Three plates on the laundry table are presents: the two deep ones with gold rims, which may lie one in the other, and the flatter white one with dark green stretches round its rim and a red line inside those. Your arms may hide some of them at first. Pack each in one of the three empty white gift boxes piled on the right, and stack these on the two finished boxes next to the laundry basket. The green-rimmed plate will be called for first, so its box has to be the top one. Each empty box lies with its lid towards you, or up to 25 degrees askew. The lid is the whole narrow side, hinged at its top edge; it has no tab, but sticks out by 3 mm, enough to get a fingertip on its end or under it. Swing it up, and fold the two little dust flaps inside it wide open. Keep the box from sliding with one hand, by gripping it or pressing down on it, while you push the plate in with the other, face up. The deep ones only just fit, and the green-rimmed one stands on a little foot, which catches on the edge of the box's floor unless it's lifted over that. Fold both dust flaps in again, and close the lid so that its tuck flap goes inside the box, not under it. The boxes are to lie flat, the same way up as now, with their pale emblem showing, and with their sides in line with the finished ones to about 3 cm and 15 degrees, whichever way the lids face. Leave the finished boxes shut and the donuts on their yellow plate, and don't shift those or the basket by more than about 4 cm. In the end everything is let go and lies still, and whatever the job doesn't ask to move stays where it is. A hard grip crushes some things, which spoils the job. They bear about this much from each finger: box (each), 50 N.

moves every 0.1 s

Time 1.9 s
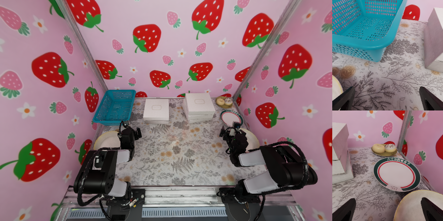C550 R612680359529523593596487474096 L438688360475546585596500528096

R490501506496496501500 L510494490497504500500
R481502512492491502500 L520489480495507500500
R476500515491489503500 L524485476494509501500
R473494518492488504500 L531483485497510501494
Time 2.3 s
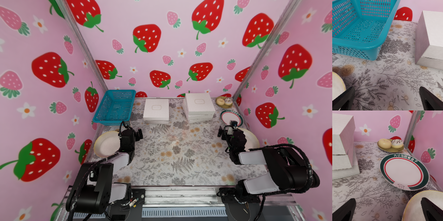C550 R608681361522531593597486481096 L443682356480546587597500523094

R472497517491488504500 L534489493497510501494
R471501516489487505500 L538490499498509501500
R479500511492490504500 L526487502500506501500
R479497511493490505500 L526478508503505500500
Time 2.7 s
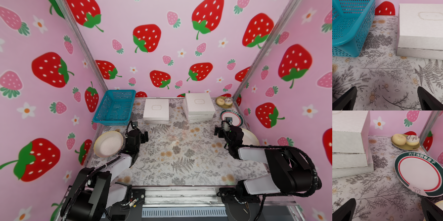C550 R601683365511541590599488494096 L455682354490550586599502510090

R477494513493490505500 L529474510505505499500
R472488517494489506500 L537472512505507498500
R477487515496491505500 L530476510505505498500
R478490513496491505500 L528478510504504498495
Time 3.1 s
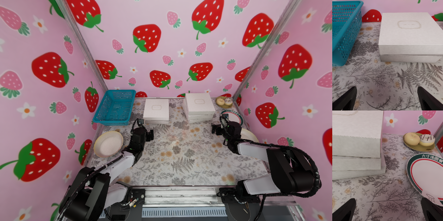C550 R595682369501547588599491504096 L465677356498547588600501501089

R478492514494491505500 L531481509503505498495
R475489518494490505500 L539480511502507498500
R479491515496492505500 L529483510502505499500
R479494513495492504500 L529483509502505499500
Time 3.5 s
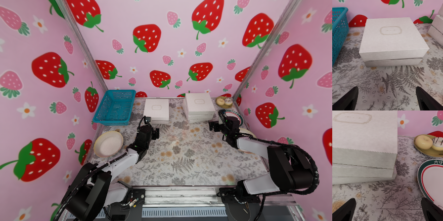C550 R589679373492551586599494512096 L476673358507546588600500492086

R478496514494491504500 L532484508501505499500
R474491519494490505500 L541482510501508499500
R480490515496492504500 L530484509502505499500
R487492508498495503500 L529484509502505499494
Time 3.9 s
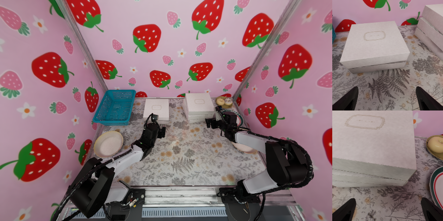C550 R584678378484555582598498520096 L487671359514546587599501484084

R493496503499497502500 L533485508501506499494
R496495504 L542482509501509499500
R496494505 L546479510502510498500
R497493505 L545480509501510498500
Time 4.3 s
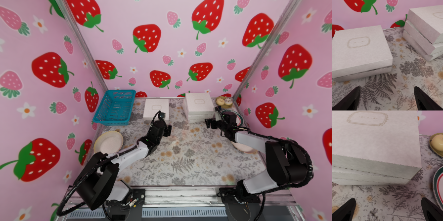C550 R583679377483556581598499521096 L499667361522546586597500475080

R497492506 L547482509501510499500
R497492506 L533486506501508499500
R497492506 L533486507501508499495
R498492505 L536486507501509500495
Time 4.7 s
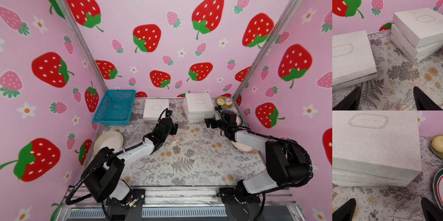C550 R583678378482556581598499522096 L510665363529546584595499468077

R499495503 L545482510501511499500
R499498501 L536484507501509499500
L535485507501509499500
L536486509501510500500
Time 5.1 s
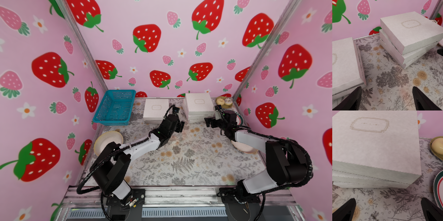C550 R582677379482555581597500522096 L521662366536546581591499460075

L545484512501512500500
L535486508502510500500
L534488510502510500494
L536490514501510500494
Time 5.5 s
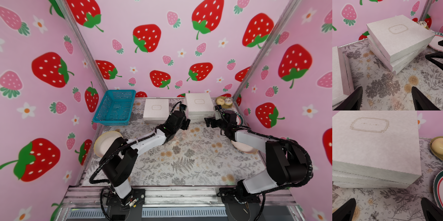C550 R582677379482555581597500522096 L531660369543546577588499452071

L543488521501512499500
L543490526502513499500
L539493528502514499500
L535496530502514500500
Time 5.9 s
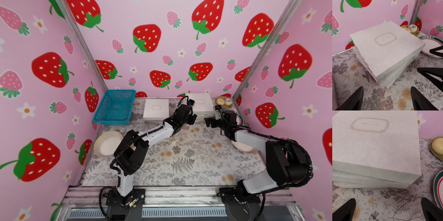C550 R582677379482555581597500522096 L544659378553545572581498442070

L530499534501513500495
L524500538501512500494
L520500538501512500500
L514500526501510500500
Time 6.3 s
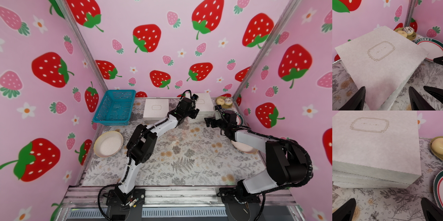C550 R582677379482555581598500522096 L552661390559545567575498434064

L512499520502509500500
L512497517502508500500
L514493519503507499500
L511494518502506500500
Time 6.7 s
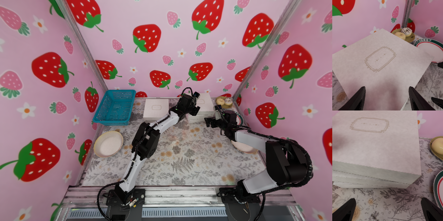C550 R582677379482555581598500522096 L555662396563544563571499430064

L507496515502505500500
L505496512502505500500
L504497511501504500500
L504497511502504500500
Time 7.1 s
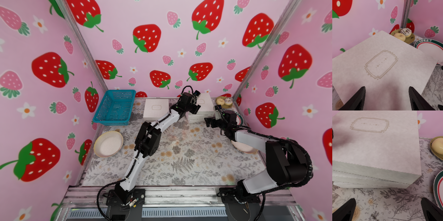C550 R582677379482555581598500522096 L557663399565544562569499428064

L504496511502503499500
L504496510502503499500
L503495509502503499500
L502494506502502499500
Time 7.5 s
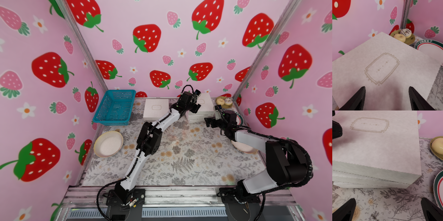C550 R582677379482555581598500522096 L558663401566544561568500426064

L501494504
L501493504
L501493504
L501493504
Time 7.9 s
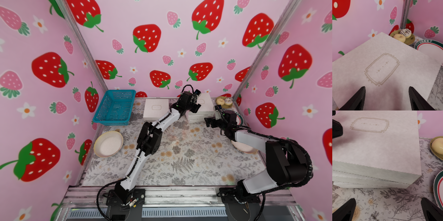C550 R582677379482555581598500522096 L558663402566544560567500426064

L500494503
L500497502
L500499501
hold
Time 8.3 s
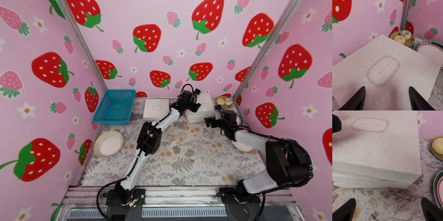C550 R582677379482555581598500522096 L558662402567543560567500426064

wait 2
R498500505 L501507501
R497499510 L501513502501500499500
R497500510 L501514502
R498501507 L500518501
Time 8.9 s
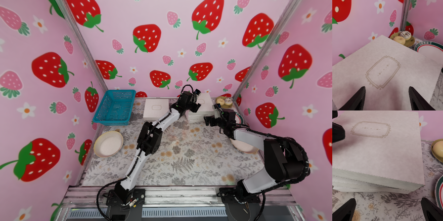C550 R581677381481554582597500523096 L559663403568542561567500425064

R498502504 L500519500
R498502504 L499519499
R498501505 L499518499
R499501505 L499518499499500501500
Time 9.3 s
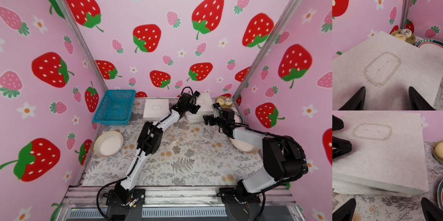C550 R580676383480554582597500523096 L559667403568542561567500425064

R500502504 L499516499
R500503503 L499516499
R501504501 L499515499
R501504500 L498514499
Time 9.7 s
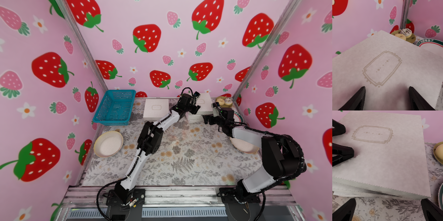C550 R580676384480554582597500523096 L559667403568541561567501425064

R501503500 L498514498
R501503500 L498514498
R501503500 L498514498497500502500
R501503499 L498514498497500502500
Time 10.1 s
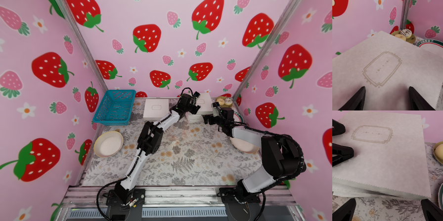C550 R580676384481554582597500523096 L559667403568540561566501425064

R501503499 L498514498497500502500
R501502499 L498513498497500502500
L498513498497500502500
L498513498497499503500
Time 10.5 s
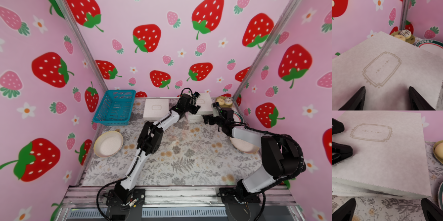C550 R580677384481555581597500523096 L559667403569539561566501425064

L498513498497499503500
L497513498497499503500
L498512498497499503500
L498512497497499503500
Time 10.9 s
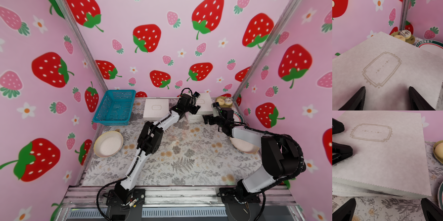C550 R580677384481555581597500522096 L559667403569539561566501425064

L498512497497499503500
L498512497497499503500
L497511498497499503500
L497512498496499503500
L497511498496499503500
L498511497496499503500
L498511497496499503500
R501501499 L498511497496499503500
R503501499 L497511498496499503500
R502501499 L497511498497499503500
R502501499 L497511498497499503500
R501501498 L498511497497500503500
R501501499 L498511497497500503500
R501501498 L498511497497499503500
R500501498 L498511497497500503500
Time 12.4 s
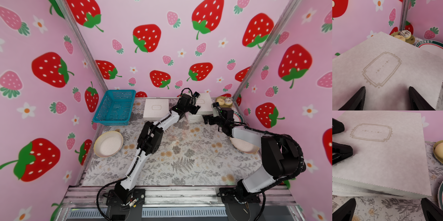C550 R580677384481555581597500522096 L559668403569539561566501425064

L497511498497499503500
L497511498497499503500
L498511497497499503500
L497511498497499503500
L497511498497499503500
R501498501 L497511498497499503500
L497511498497499503500
R502497501 L497511498497499503500
R502497502 L497511498497499503500
R502497502 L497511498497499503500
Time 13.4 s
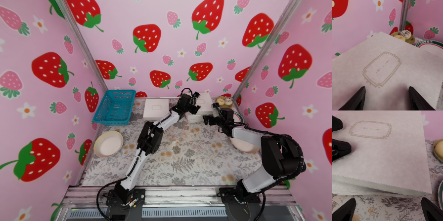C550 R580678384481556581597500522096 L559668403569539561566501425064

R501497502 L497511498497499503500
R501497502 L497511498497499503500
R501497502 L497511498497499503500
R501497502 L497511498497499503500
R500497501 L497511498497499503500
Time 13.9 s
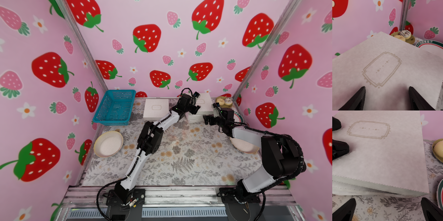C550 R581678384482556581598500522096 L559668403569539561566501425064

R499497501 L497511498497499503500
R499497501 L496511498497499503500
R499497501 L497511498497499503500
R499497501 L497511498497499503500
R500497501 L497511498497499503500
R499497501 L496511498497499503500
R500497501 L496511498497499503500
R499497502 L497511498497499503500
R499496502 L497511498497499503500
